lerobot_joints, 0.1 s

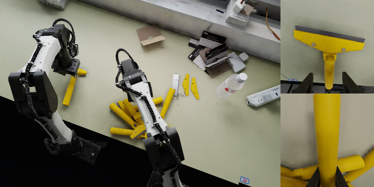R joints 45 126 104 -69 10 11, 318 41 53, 9 -15 -98, 54 -82 18, 23. L joints 26 115 86 -74 -5 14, 280 384 56, -25 -2 -97, 20 -98 -3, 50. Camera 138 -24 932, 21 9 -97, 39 -92 0
{"right_j1.pos": 44.5, "right_j2.pos": 126.4, "right_j3.pos": 103.7, "right_j4.pos": -69.4, "right_j5.pos": 9.7, "right_j6.pos": 11.0, "right_grip.pos": 25, "left_j1.pos": 26.1, "left_j2.pos": 115.1, "left_j3.pos": 85.7, "left_j4.pos": -74.1, "left_j5.pos": -5.2, "left_j6.pos": 13.6, "left_grip.pos": 53}

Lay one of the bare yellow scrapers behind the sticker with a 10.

{"right_j1.pos": 43.0, "right_j2.pos": 122.4, "right_j3.pos": 112.0, "right_j4.pos": -82.3, "right_j5.pos": 8.9, "right_j6.pos": 10.4, "right_grip.pos": 0, "left_j1.pos": 25.8, "left_j2.pos": 112.6, "left_j3.pos": 92.2, "left_j4.pos": -83.8, "left_j5.pos": -4.9, "left_j6.pos": 13.3, "left_grip.pos": 53}
